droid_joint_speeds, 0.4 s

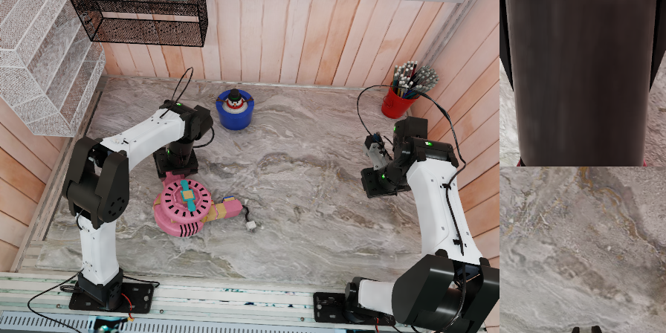R joints -9 78 69 -69 -5 -21, 266 -336 155, 21 5 -98, 21 -98 0, 7. L joints -25 117 93 -78 -13 -50, 319 193 70, -10 30 -95, 37 -87 -32, 60. Camera -91 -30 853, 50 1 -86, 4 -100 2

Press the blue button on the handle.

[0.00, 0.00, 0.00, 0.00, 0.00, 0.00, 0.93, 0.00, -0.01, -0.01, 0.00, 0.00, 0.00, 0.49]
